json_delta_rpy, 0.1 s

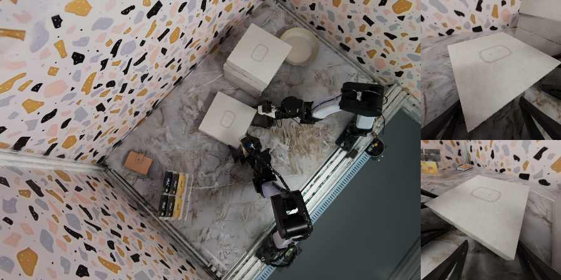R 392 -72 28, 71 58 -40, 64 -77 0, 79. L 375 64 26, 85 -29 -43, -32 -95 0, 92. Camera 367 282 1164, 10 -13 -99, -79 -62 0

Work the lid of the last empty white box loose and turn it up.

{"right": {"grip": 0.85}}
